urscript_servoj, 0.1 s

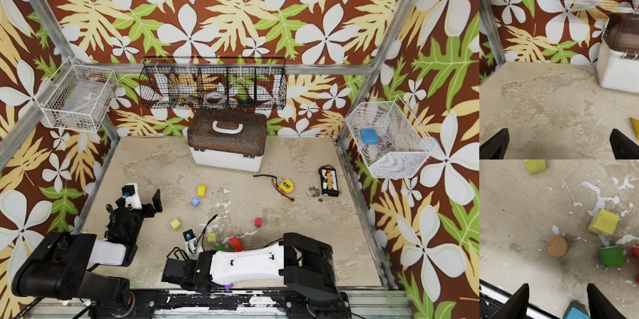R joints 83 105 69 -38 26 55, 111 71 77, 44 20 -87, 42 -91 0, 59. L joints -5 84 7 67 -6 -3, 343 294 125, 98 2 -19, 3 -100 4, 96. Camera -108 -60 898, 62 0 -78, 0 -100 0
servoj([1.4536, 1.8367, 1.2128, -0.6621, 0.4560, 0.9595]) # right
rq_move(99) # right
servoj([-0.0811, 1.4640, 0.1202, 1.1647, -0.1081, -0.0555]) # left
rq_move(1) # left

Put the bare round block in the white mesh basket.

servoj([1.4401, 1.8547, 1.2136, -0.6376, 0.4535, 0.9461]) # right
rq_move(101) # right
